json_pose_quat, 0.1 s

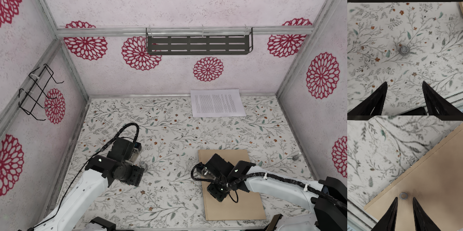R 173 -104 43, 15 19 -97, 75 -66 -2, 30. L 215 221 116, 34 -13 -93, -37 -93 0, 70. Camera -123 56 882, 64 0 -77, -1 -100 -1
{"right": {"position": [0.173, -0.104, 0.043], "rotation": [0.057, -0.904, -0.411, -0.106], "gripper": 0.030}, "left": {"position": [0.215, 0.221, 0.116], "rotation": [0.035, 0.966, -0.183, 0.181], "gripper": 0.070}}

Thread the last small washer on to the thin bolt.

{"right": {"position": [0.172, -0.098, 0.041], "rotation": [0.068, -0.898, -0.418, -0.116], "gripper": 0.031}, "left": {"rotation": [0.036, 0.965, -0.183, 0.182]}}
